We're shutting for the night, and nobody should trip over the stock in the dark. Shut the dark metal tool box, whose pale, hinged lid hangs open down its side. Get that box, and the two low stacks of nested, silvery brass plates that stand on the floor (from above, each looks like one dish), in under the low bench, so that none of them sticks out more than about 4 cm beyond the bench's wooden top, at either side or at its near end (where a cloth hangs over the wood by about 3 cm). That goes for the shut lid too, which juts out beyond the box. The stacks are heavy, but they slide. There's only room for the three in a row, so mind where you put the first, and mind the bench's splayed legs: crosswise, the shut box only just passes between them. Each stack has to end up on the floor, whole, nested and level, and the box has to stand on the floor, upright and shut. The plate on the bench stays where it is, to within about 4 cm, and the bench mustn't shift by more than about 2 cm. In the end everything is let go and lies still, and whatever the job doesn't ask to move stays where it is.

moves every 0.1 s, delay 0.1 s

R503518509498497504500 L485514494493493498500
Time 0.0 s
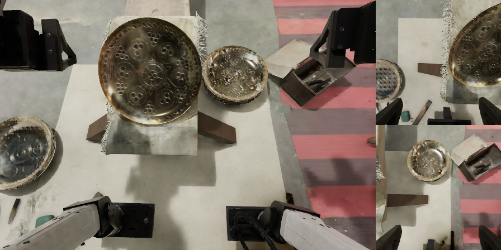C569 R567561307501586551600498501094 L442565307497590544600502503094

R506537517496494508500 L470528487487486495500
R506560527496490515500 L451546479479478491500
R504570536499487521500 L443557472474474487500
R501571541506485524500 L442562467474472483491
R499567544513483526500 L445562464476472480491
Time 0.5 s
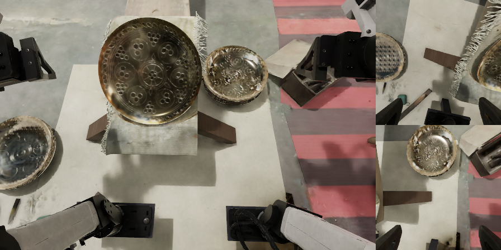C569 R571582312487590541599513503094 L424578301494597525595498530092

R499564545520482525500 L447560463481472479487
R500562545525482524500 L447558465485473478491
R502562543531482520500 L448557466491473479488
R504561542535481517500 L447557468496474481492
R506561538541481512500 L447557469501475485488
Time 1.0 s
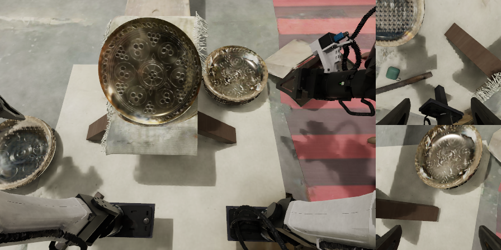C569 R574615324455576548589540520094 L398604285513599502572489569073

R508560537546481507500 L446557470504476487492
R507557532549482502500 L445558471507477490488
R507553530552482499500 L443557472510478493492
R505542526550483496500 L438554473513479499490
R503533522547485495500 L433551474515480503494
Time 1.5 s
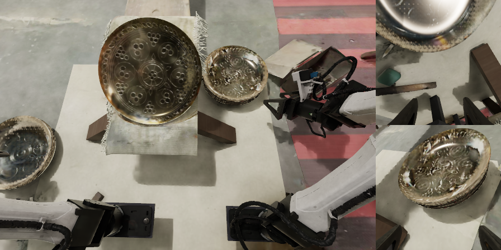C569 R577648333439548564580534550094 L376630268526596511539479589055

R502518521542487495500 L433549474516482507500
R502510521538488495500 L433549474516483509500
R501504518532489497500 L442543478515487510500
R498504514526489499500 L448538482514490510500
R496499507518491501500 L466522493511495508500
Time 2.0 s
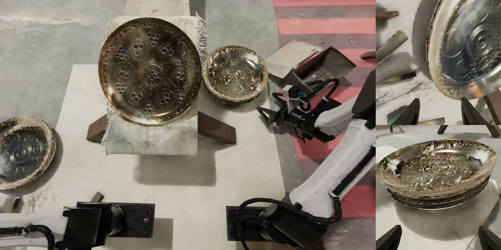C569 R578662340434526571574507567094 L353652253513595530517468593051

R495495502512493502500 L481509502508499505500
R495492499508495502500 L492499507506501502500
R495494498506495503500 L496497508505502501500
R495496497504496504500 L498498507504502500500
R494498496502496504500 L499498507504502500500
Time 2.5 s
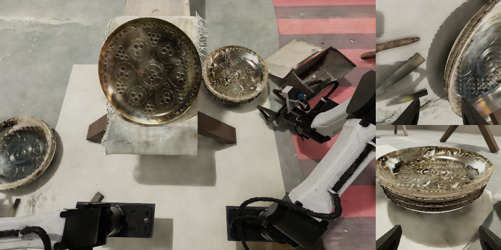C569 R579662342432519571572497569094 L346656250506594535514465593051

R495499497501497504500 L500499506503501499500
R497500497500498503500 L502501504502501498500
R498500498 L504502503
L506502502
L506501501
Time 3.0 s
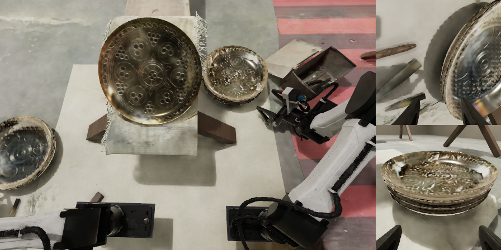C569 R578661341429515569570497572094 L345655252504593537516462591051

L506500501
L505500501
L504500501
L502500500
hold
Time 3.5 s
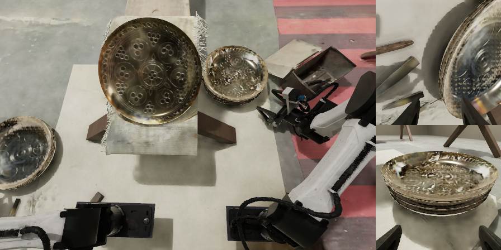C569 R577661341429515569570497572094 L346655252506592538516462591051

hold
hold
hold
L501509505500501501500
L502517511
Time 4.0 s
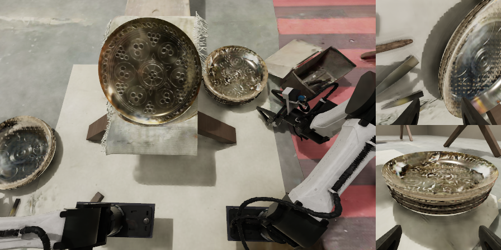C569 R577661341429515569570498572094 L346655252507592538516462591051

L502525514
L502531515
L500533513
L498533511
L496523507500498503489
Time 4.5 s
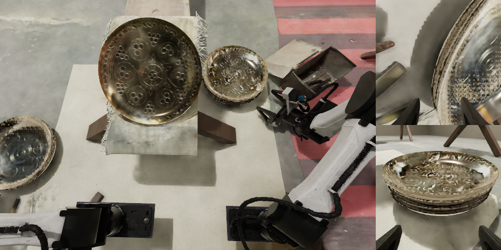C569 R577661341429515569570498572094 L348664257510592537518462591051

L495514504501498503489
L495506502501498503494
L495504501501498503500
L496504501501498503500
L496504501501498502500
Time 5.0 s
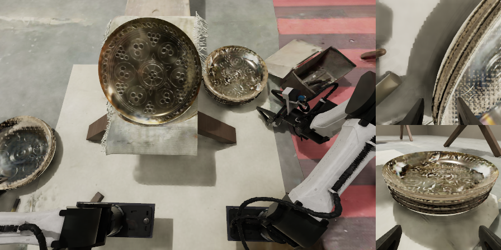C569 R577661341429515569570498572094 L348667259509592537519462590040

L498503500500498502460
L498502500500498501460
L499502499499499501482
L499503495495498500486
L499503495495498500486
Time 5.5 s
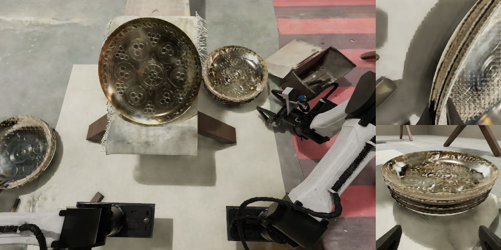C569 R577661341429516569570498572094 L348667260507590542519457588015

L499503495495498499486
L500503495495498499490
L500503495494498499490
L498503495494498500490
L498503495494498500490
L499498500502498498490
L499494505509498497490
L499484510516497495490
L499476515521497493490
L499466519523496492488
L499456524527495491490
L499457524524495492490
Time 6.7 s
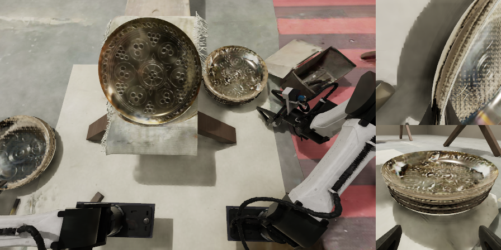C569 R577661341429516569570498572094 L348667260510585553519447582010

L499458524522495492491
L499458524520495493491
L499458524519495494491
L499458524519494494491
L499459524519494494491
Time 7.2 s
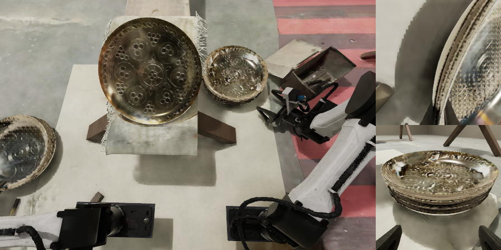C569 R577661341429516569570498572094 L348667260511583555518444581009

L499459523519494494491
L499460523519494494491
L499463523519495495491
L498467522518495497491
L498470520518496499491
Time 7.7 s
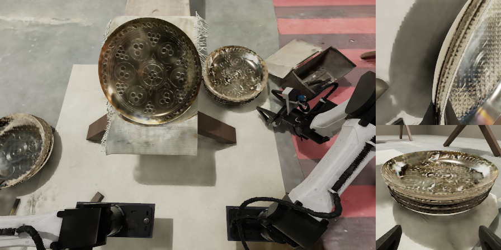C569 R577661341429516569570498572094 L348664261514582556513442581009

L498472520518497500491
L497473519517498501491
L497474520517499502491
L497474520517499503491
L497474520517499503491
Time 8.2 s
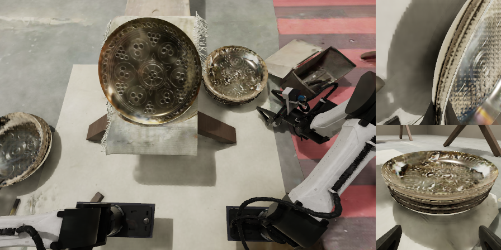C569 R577661341429516569570498572094 L349664261515581557510442581009

L493473529517503502491
L489471537517506502491
L491471544517506502491
L497478554520506502491
L509487563521507499491
L516490568521508498491
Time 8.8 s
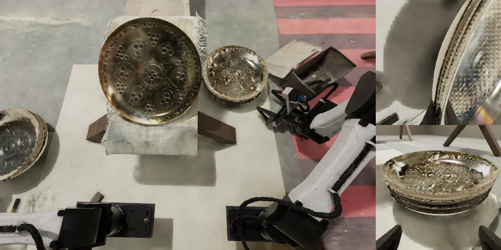C569 R577661341429516569570498572094 L345659267516584552517445582009

L518490572521508497491
L519490572521507497491
L515489560521504497491
L514489559522504498491
L512488560522504499491
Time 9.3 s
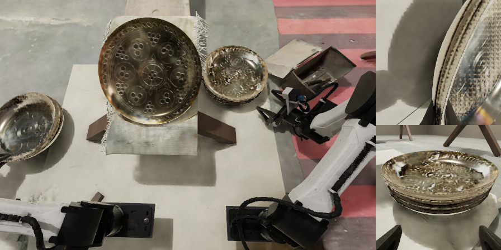C569 R577661341429516569570498572094 L352660283525583549525445580009

L507486555523503500491
L507485559523504500491
L510485565523506500491
L508485561524506500491
L510485566524507500491
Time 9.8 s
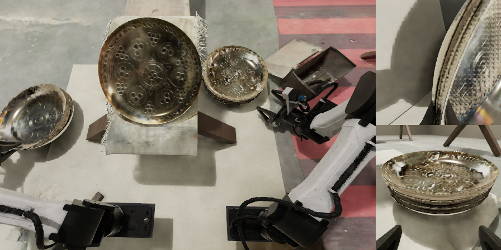C569 R577661341429516569570498572094 L357660293530583546528446579009

L511484569524508500491
L506484562524506500491
L510486563524507499491
L515489564524508497491
L514492557523506495491
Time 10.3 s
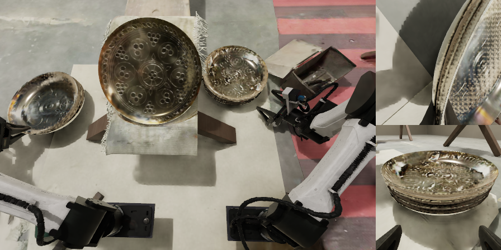C569 R577661341429516569570498572094 L362658308532584543539446575009

L519493561523508494491
L524494563522509493491
L522494557522508492491
L527493559522509492491
L530492560521510491491
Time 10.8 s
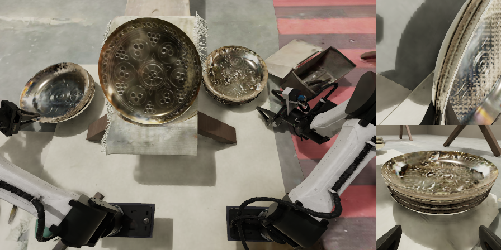C569 R577661341429516569570498572094 L368658320536584540547446570009

L526492554521508491491
L529492556522509491491
L534492557521510491491
L530492551521508490491
L535492552521510490491
